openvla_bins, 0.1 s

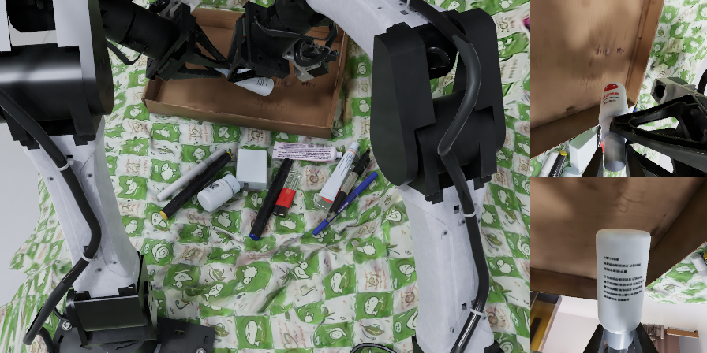R -46 -160 779, -56 33 76, 6 93 -36, 22. L -70 -160 770, 79 28 54, 61 -43 -67, 16. Camera 713, 0 -50 -87

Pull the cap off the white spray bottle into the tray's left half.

129 128 129 129 129 128 43 121 126 123 127 129 127 25
